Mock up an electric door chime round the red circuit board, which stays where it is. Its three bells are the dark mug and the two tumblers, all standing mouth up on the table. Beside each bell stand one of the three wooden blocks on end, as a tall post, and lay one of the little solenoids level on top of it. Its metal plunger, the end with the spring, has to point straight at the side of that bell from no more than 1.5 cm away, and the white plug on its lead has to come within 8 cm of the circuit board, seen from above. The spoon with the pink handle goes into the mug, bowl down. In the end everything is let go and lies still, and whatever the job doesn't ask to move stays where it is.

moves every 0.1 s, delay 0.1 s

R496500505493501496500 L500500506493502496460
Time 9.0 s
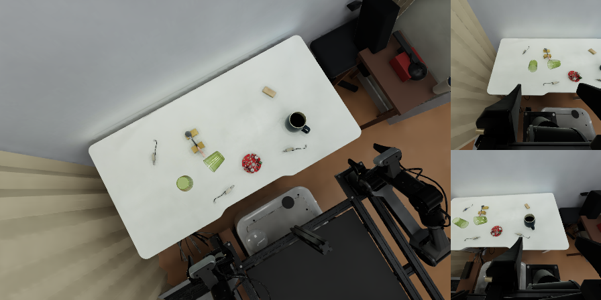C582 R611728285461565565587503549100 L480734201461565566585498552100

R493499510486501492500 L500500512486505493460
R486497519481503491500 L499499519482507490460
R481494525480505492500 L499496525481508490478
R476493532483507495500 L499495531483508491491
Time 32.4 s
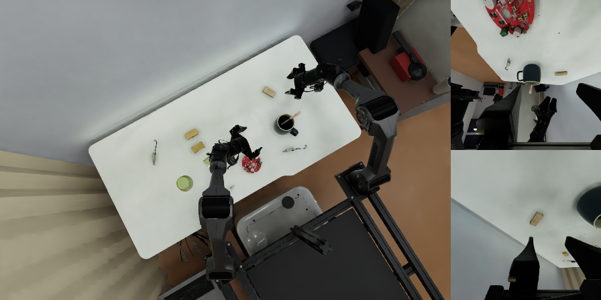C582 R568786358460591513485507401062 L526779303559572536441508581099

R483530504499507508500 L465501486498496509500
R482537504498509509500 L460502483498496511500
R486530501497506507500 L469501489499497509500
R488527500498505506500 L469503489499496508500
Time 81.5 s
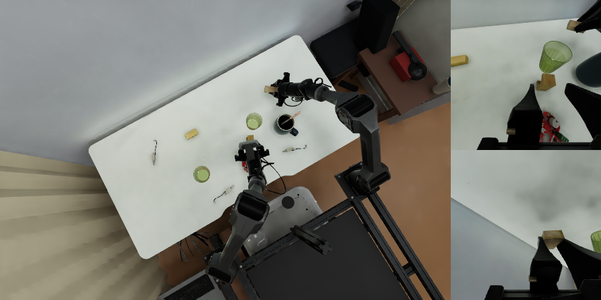C582 R553801361454583531480525405029 L524798299493565576597486521059

R503461494519490488490 L473487504495485481500
R503461492520489488490 L474488505495484482500
R503462490520489488490 L474489506495484482500
R502464486519488488490 L474488508496484482500
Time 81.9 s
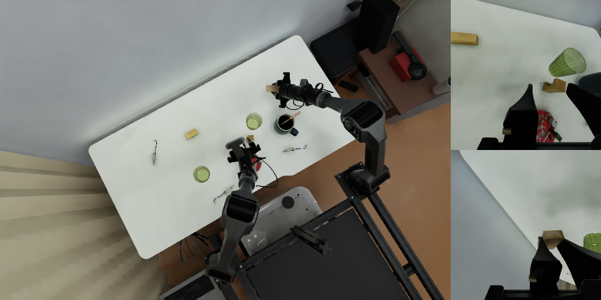C582 R554789360461581543496545411029 L516796299494573568587470539063

R502465483519488488490 L474486510496483482500
R502469480518487487490 L474486511497483483500
R502471477518487488490 L474486511497483483500
R502476475517487487490 L473487511497482483500
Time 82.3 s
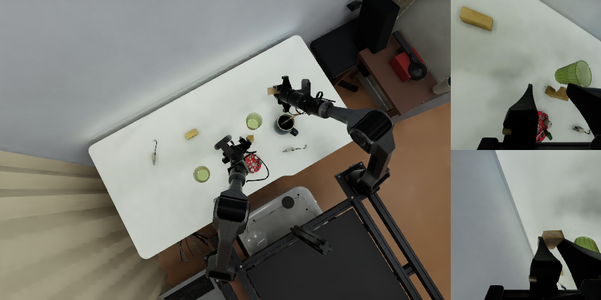C582 R554779354465578552515560421029 L510796300497579561572459556063

R501479473516486487490 L473487510497482483500
R501483472516486486490 L472487510497483483500
R502486471515486486490 L472487510497482483500
R502489471515485486490 L472487510496482483500
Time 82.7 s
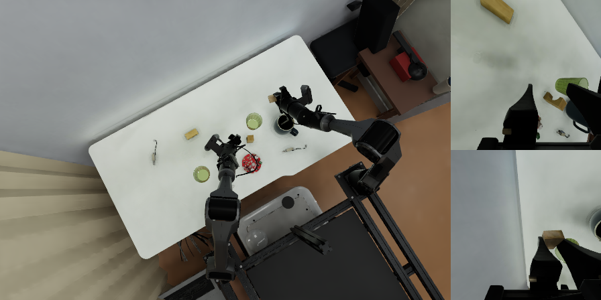C582 R554773346467574559536567436029 L503795301501584554551453572063

R502491472514485486490 L472487510496483483500
R501494473514484486490 L472488510496482483500
R501495473514483486490 L471490509496483484500
R501497474514483486490 L471493507495483484500
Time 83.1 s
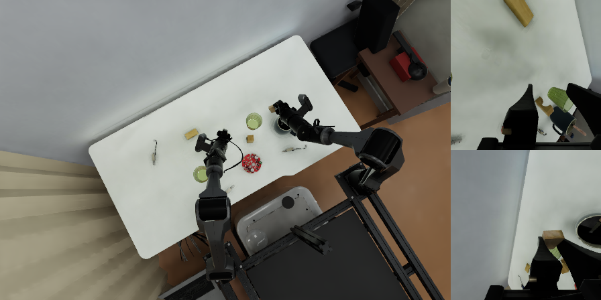C582 R554772336468571563557567452029 L495792304508587549526451583063

R500498474514483486490 L471496506494483484500
R500501476514484486490 L470497506494483484500
R500503477514484486490 L470497506494483484500
R500507479513484486490 L469497506493484484500
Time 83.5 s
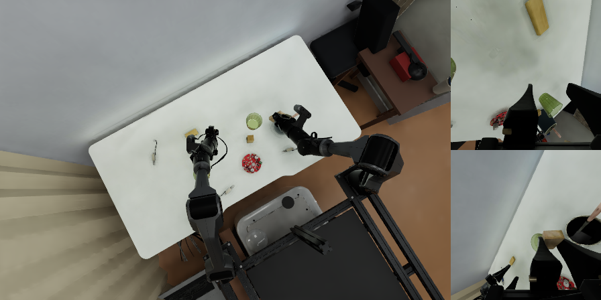C582 R553772328467568566574562473029 L487792306516588544501455589063

R501512479513483485490 L469498506493484484500
R501516481512484484490 L469499505493484484500
R501518483513484483490 L469500505493484484500
R501521487513484483490 L469501505492484484500
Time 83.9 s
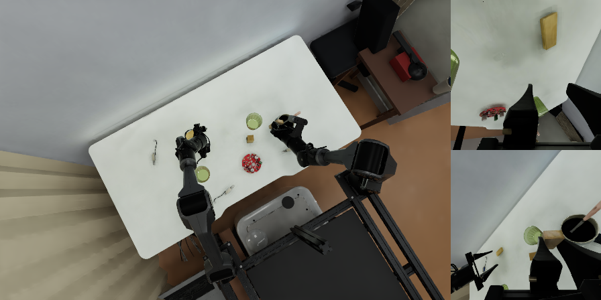C582 R551775321466565568586551494029 L478793308524589540477466591063

R502522489513485483490 L469501506492484484500
R502524491513485483490 L468503505491484484500
R501524492513485484490 L466504505491485484500
R501525493513485484490 L464507504491485484500
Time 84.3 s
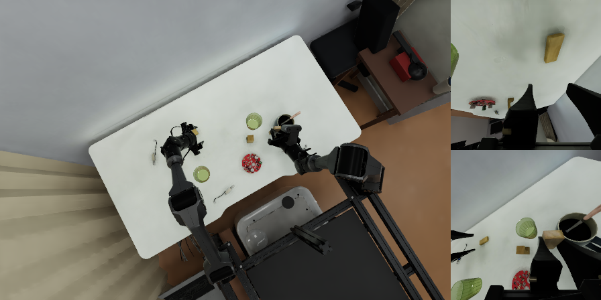C582 R551783317468563570593533513029 L468795311534587536456481588063

R499523494513485485490 L465508504492486484500
R498515496510489490490 L474504502494490489500
R496513497509490492490 L482506502496493493500
R496513497508490492490 L486506504498495496500
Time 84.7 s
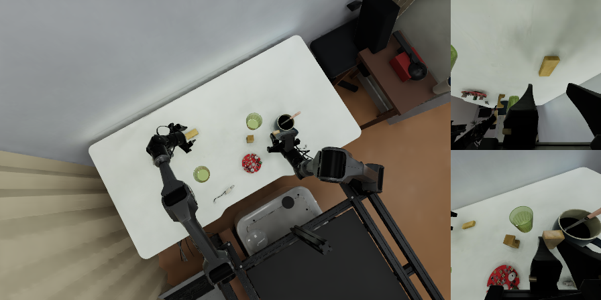C582 R551790315468561572594515529029 L458799312543584533443498582063

R496514496508490492490 L489507505499496497500
R496510497506492494490 L490504503499497498500
R496508498505494496490 L492500502
R497506499504495498490 L492496501
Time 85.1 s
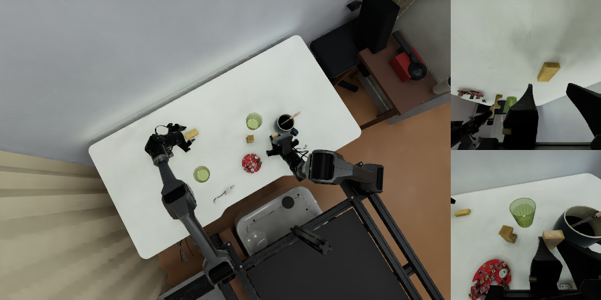C582 R550795313467559573593505538029 L457803314546583532441502580063

R497506499504496498490 L492494501
R497506499503496498490 L492494501
R496506499503496498490 L492494501
R497506500503497498490 L493495501
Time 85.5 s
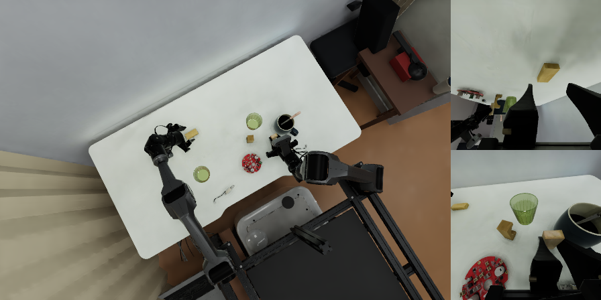C582 R549798313467559574591501540029 L457803314546583532440502580063

R497504500503497499490 L496495501
R497501500502498500490 L498496502
R497498500 L499496502
R497497500 L500497502
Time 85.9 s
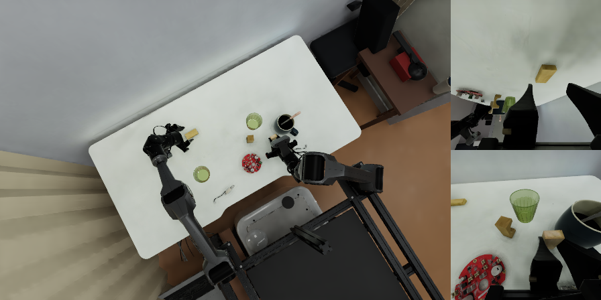C582 R549800313467559574591499542029 L455803314546583533439502579063

R497497500 L500498501
R497497501
R498498501
R498498500
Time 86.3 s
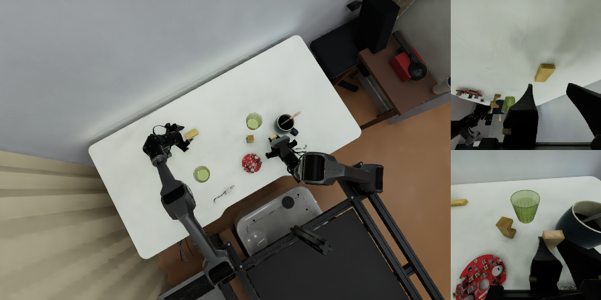C582 R549800313466558574591499542029 L455802314545583533439502579063

hold
hold
hold
R500507502500500502490 L503507503
R500514505501500504490 L506514506
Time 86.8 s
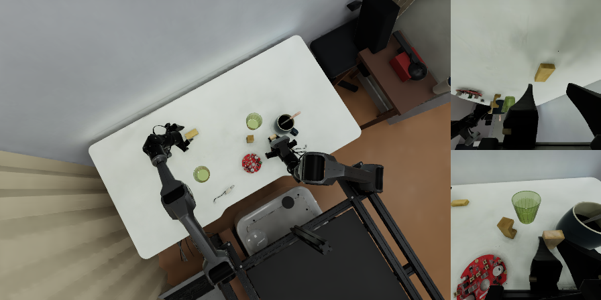C582 R548799313465557574590499543029 L455802314545583533439501579063

R500516505500501505490 L509521507501500500500
R501515506500502505490 L513527507
R502508505499502504490 L514526507
R502504503499502503490 L512520508
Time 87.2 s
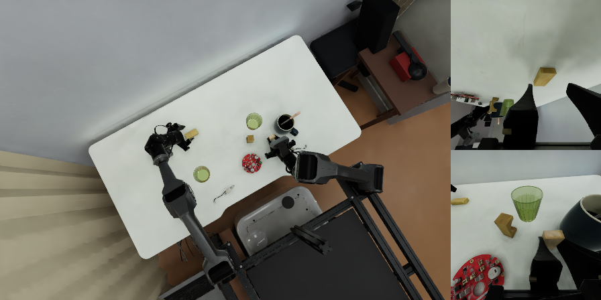C582 R548804313462555574590501544029 L456807316545583533439501580063

R501501502499502502527 L508513506501500499460
R502501502500502501527 L506508504501499499460
R502502502500502501521 L505506502501499499460
R502502502 L504506501500499499471
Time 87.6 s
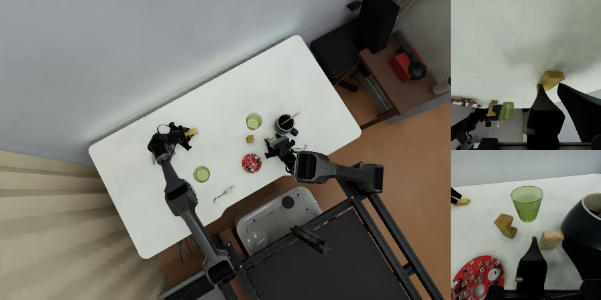C582 R548804314462555574590503544052 L458809317545583534440500580029

R502501501 L504506501500500499473
R502500501 L504506500500500500473
R502500501 L504505500500500500473
R502493496500499500500 L501497496
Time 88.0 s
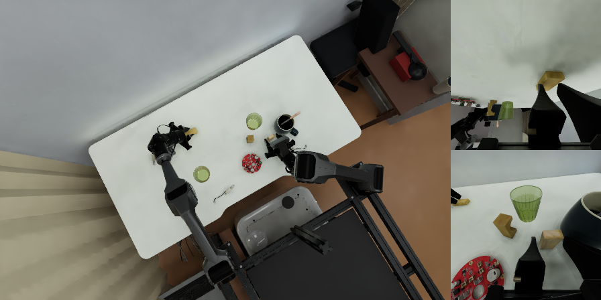C582 R548805314462555574590504543054 L458809317545582535439500579028

R501486490500496500500 L498489490498501500490
R502478486495494497500 L500477489500501504490
R503473485491491495500 L500464491504500507490
R504478485486488491500 L499456494509499513490
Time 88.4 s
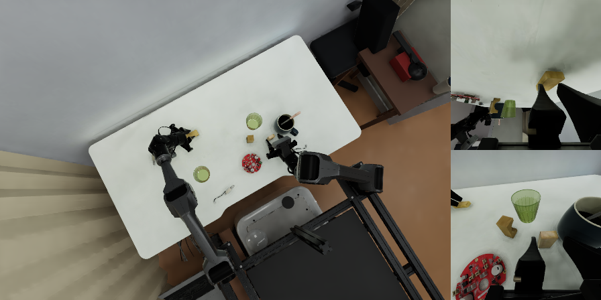C582 R549800312461556573589504545054 L459807314545583533439502579028

R506485487483486488500 L500453497512499517490
R508489487483484486500 L503455496513500520490
R510491486484482485500 L504457495513501522490
R512493486486481484500 L507461492512502523490
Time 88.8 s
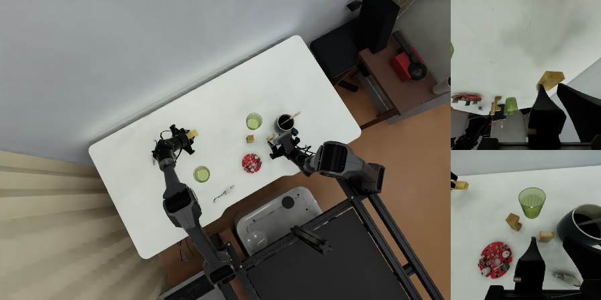C582 R549795309459571557583505555054 L461793311530586542440482578028

R514495486488480484500 L509464488512503523490
R516497486490478484490 L512469484510504523490
R517498486491477484490 L514474481508505523490
R517499486493477483495 L516479479506507524490
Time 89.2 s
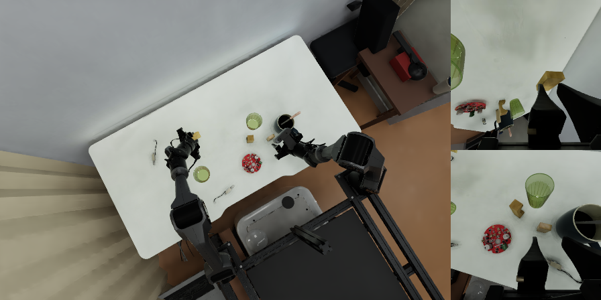C582 R552794306461584538572501570047 L466784306511586551451461578028

R516500487495477483500 L517483478505508524490
R513500489496477484500 L517488477504509524490
R512499491497476485500 L517491477503509523490
R511500492497476485500 L516493479503509523490
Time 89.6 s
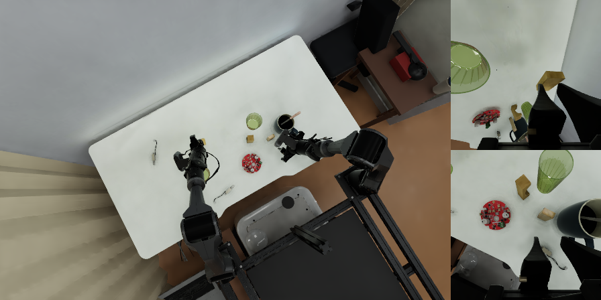C582 R556796301470592524554496584044 L473780297495584554470447580028

R511501493498476485500 L516494480502510523490
R510501494499477485500 L515495481501511523490
R510502495500477485500 L514496481501511522490
R510503496500477484500 L513498481500512522490
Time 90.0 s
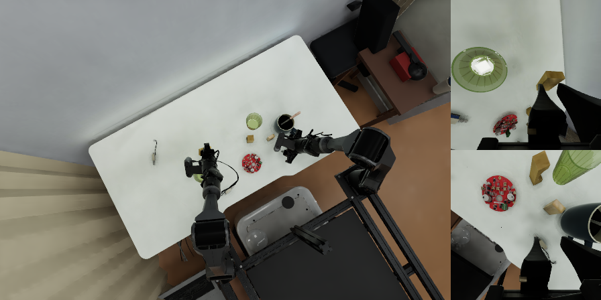C582 R558798298479597515532492595044 L480781289482581555493443582028

R511505496500477484500 L513499482500512522490
R512507495500477483500 L512500484499513522490
R512507494500476483500 L512502485498513521490
R511507495500476482500 L510505486497512521490
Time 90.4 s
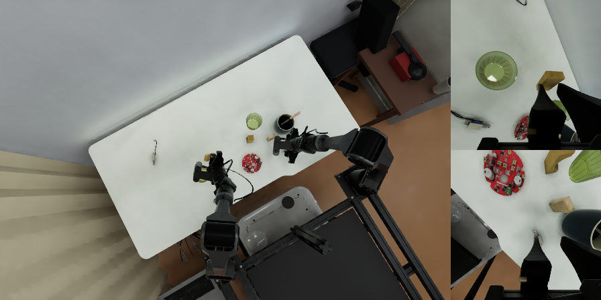C582 R559800297490599512509489599044 L486783282472577558519445582028

R511507495500476482500 L509509486496512521490
R511506496501477482500 L507513487496512522490
R511506497501477482500 L506515489495512522490
R511506498502477482500 L505516491495511522490
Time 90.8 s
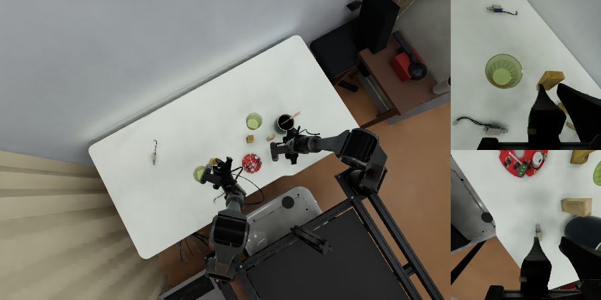C582 R560802295502599511487489598044 L489786277465573559539454580028

R511505498502477482500 L504517492495511522490
R511505499502477482500 L502517493496511522490
R510505500503477482500 L502517495496511522490
R510506501503478482500 L502516496496510521490
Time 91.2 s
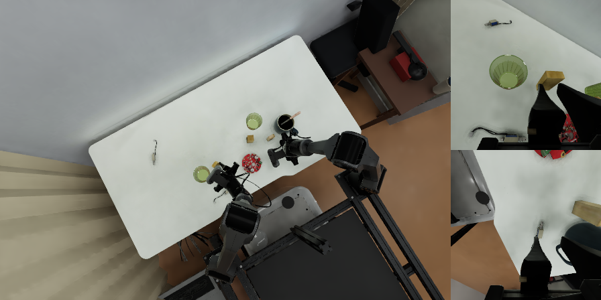C582 R563806293516597516460492591044 L491794273455566560561473575028

R509507502503481483500 L502514497497509519490
R509505503502485485500 L502510500499507515490
R508502503502490490500 L501508502500505511490
R507499502501494493500 L501506503500504508490
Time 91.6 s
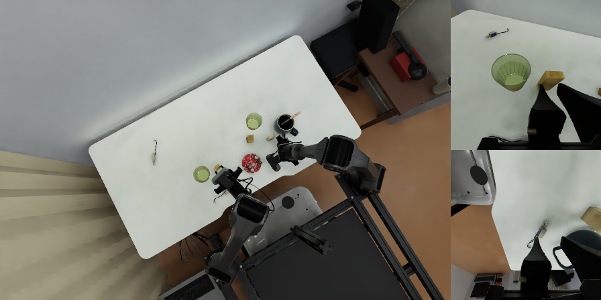C582 R564809292526594521444497583044 L491800271449560562572490569028

R506498501501496495500 L501506504500503506490
R505497501501497496500 L501506504500503505490
R505497501501497496500 L501506503500502505490
R505498501501497496500 L501506503500502505490
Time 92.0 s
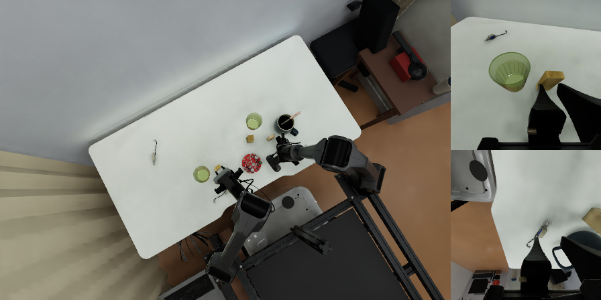C582 R565810292528593522442498582044 L492803270448558562574495567028

R504498501501497497500 L501503503501502504490
R503499501 L500500504501501503490
R502499501 L500498504
L500498504
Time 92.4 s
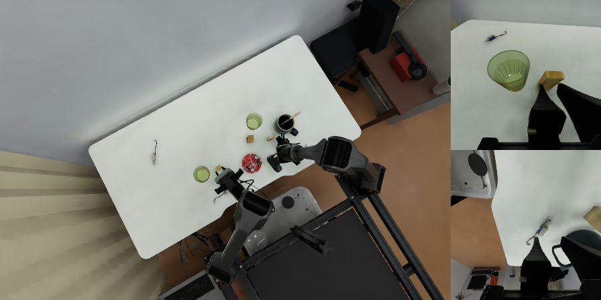C582 R566809293529593524440499580044 L492805270447557563575499566028

L500498504
L500498504
L500498503
L500499502
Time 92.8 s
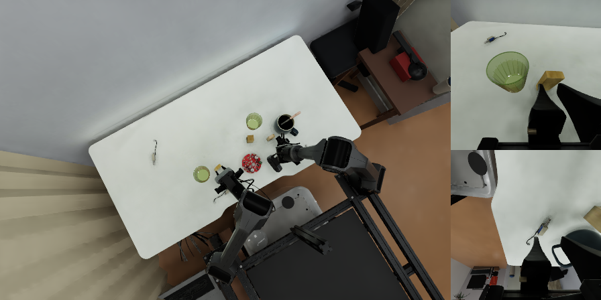C582 R566809293530592524440499580044 L492805271446556563576499566028

hold
hold
hold
R501508501 L501507498503501496490
R502516502499501500500 L501515495505502493490
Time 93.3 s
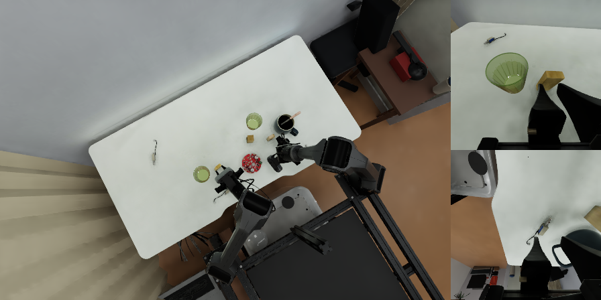C582 R566809293530592524440499580044 L492805271446555563576499565028

R502522503499502501500 L502517495506502491490
R499525503499503503500 L501516494505502491490
R496521504500503504500 L499510495503500494490
R494517504500503505500 L497505496501499497490
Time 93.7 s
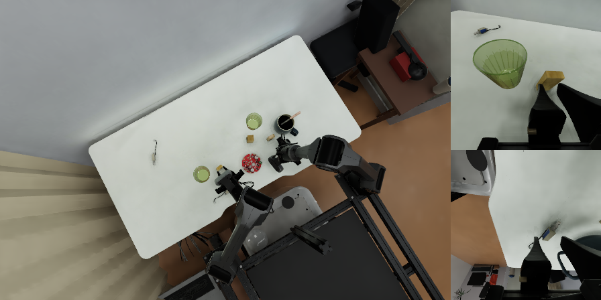C582 R569815293532592523439501579044 L494809271453555569577488563028

R493511503500502504460 L497503496499499498528
R493507503500502504460 L497503496499500499528
R493504502500502503471 L497503496498500499522
R494503502500502503489 L497503495
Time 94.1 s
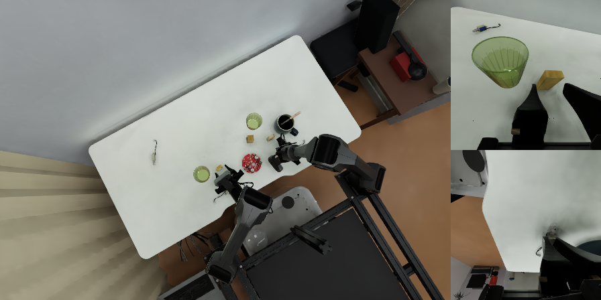C582 R569818293531592523440501580012 L494809271453555569577486563052

R494503502500502503489 L497502496
R494503502500502503489 L498501497
R494503501500502503490
R496493500501502503490 L505492497500501499500
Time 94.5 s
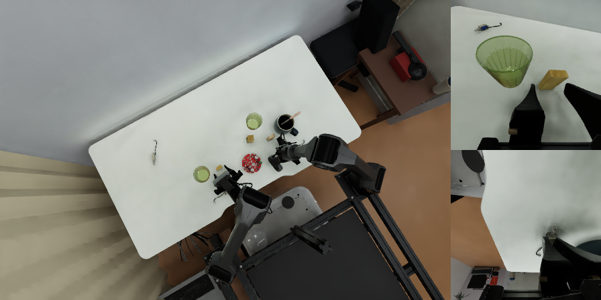C582 R569818294531592523440500580012 L492810270453556569576487563054

R498483498502502503490 L510483496501502499500
R496477498503508504490 L510470494501504497500
R496473499505514505490 L507461493499504495500
R500478498504513503490 L504467494498503495500
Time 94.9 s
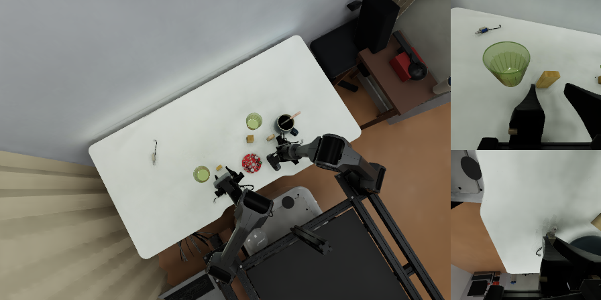C582 R565815294526594523444495583012 L494804268456557569577485562054

R502481498503514502490 L497468498497502494500
R503483499503514501490 L489466501497502492500
R502483499503516501490 L484463502496501490500
R501483500503517502490 L478466505496500491500
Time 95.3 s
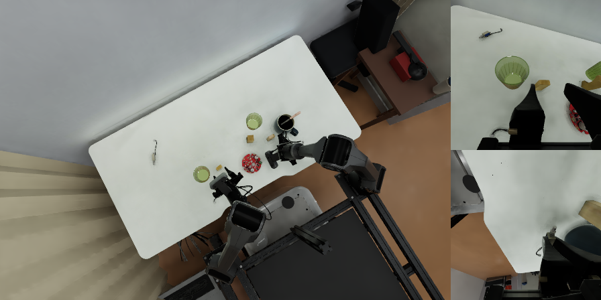C582 R564810295526594523458490590012 L492792267462562568576480562054

R498483501503517503490 L473471507496500492500
R497483501502517503490 L469475508496500493500
R498486501502512502490 L479483505497501496500
R498486500502512502490 L477487508497502498490
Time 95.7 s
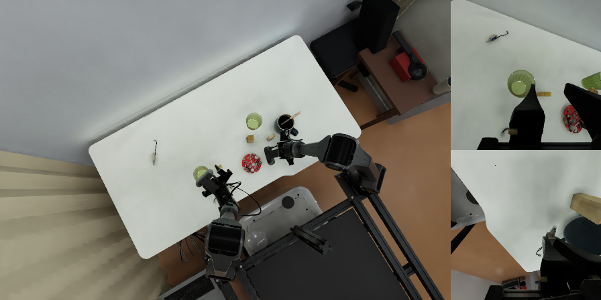C582 R562807296526594521474486596012 L483783268466570563572475565054

R498485500502513502490 L472487513497502498490
R497483501502515502490 L463485516496501498494
R498486501501512502490 L474487513498502499500
R498486500501512502490 L473489513497504500500
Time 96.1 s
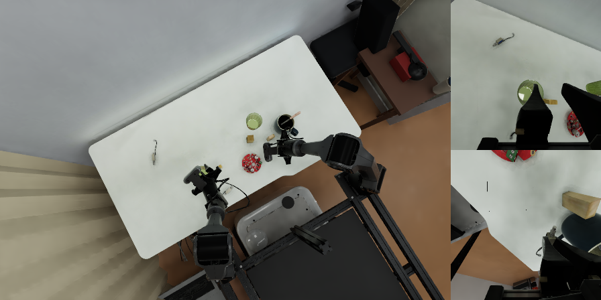C582 R561804297525595519487484598012 L473781269468574559570476567045

R497485500501513502490 L469490514496505500500
R496484500501515503490 L461490516494506500500
R498486500501512502490 L471490513496505500500
R498486500500512502490 L471493512496507501500
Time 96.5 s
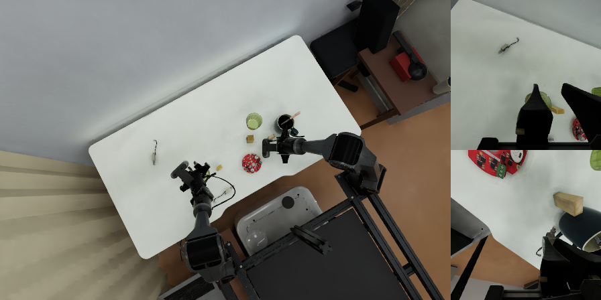C582 R559802299524595517499482598012 L464780272471578556571478567044

R497485500500513502490 L468495513494508501500
R495484500500515503490 L461496514493510501500
R496486499500512502490 L471497511494508501500
R496487499500512502490 L471500510494509501500
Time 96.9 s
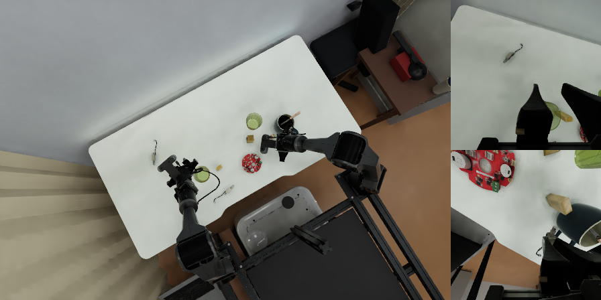C582 R558799300523596514515482597012 L451778275475582552575482563044

R496486499500514502490 L467502511492512502500
R494485500500516503490 L461502513491514502500
R493484500500518503490 L458504513490515502500
R492484500499518504490 L459507512489516502500
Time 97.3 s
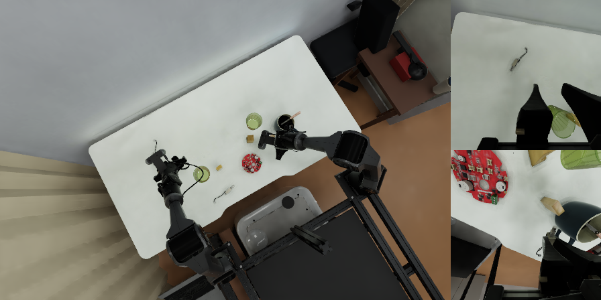C582 R556797301522597512530482594012 L440780278481586547582488556044

R493485500499516503490 L466508510490515502500
R491485500498518503490 L468513509489516502500
R489484500498520504490 L468518509488518502500
R491487499498516503490 L476514507491514501500
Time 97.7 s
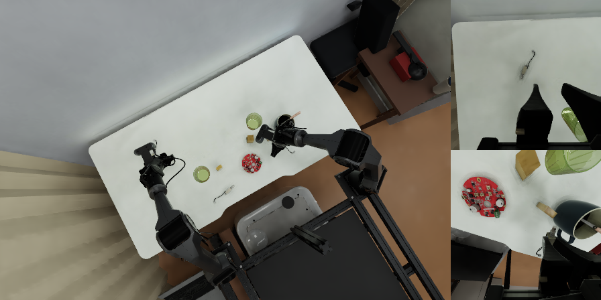C582 R553794303519598508548484586012 L428784280487591538590495543044

R490488499497517503490 L480519505490515501500
R488488500497520503490 L481524506488517500500
R485490501496523503490 L480531507487519500500
R485493500495524502490 L481534505486520500500
